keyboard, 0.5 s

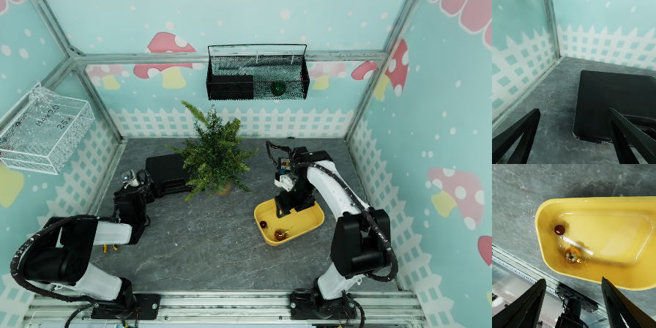R 145 735 384, -23 97 -11, 88 25 41, 72. L -411 762 511, -33 27 90, 94 0 34, 91. Camera 873, 0 78 63, 100 0 0

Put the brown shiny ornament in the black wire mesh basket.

R> z2
